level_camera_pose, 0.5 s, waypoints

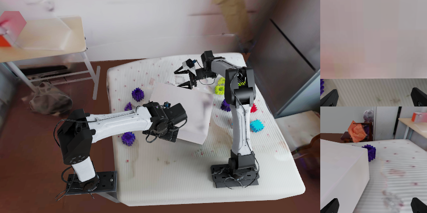R 87 763 642, -96 26 -9, -9 -1 100, 95. L 1 767 341, 4 97 24, 96 3 -28, 95. Camera 865, 0 85 53, 100 1 0
R522691410404526491491499600095 L500692335504597524596503472095

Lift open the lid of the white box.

R523692410404529493492499600095 L502695341505598519596501471095
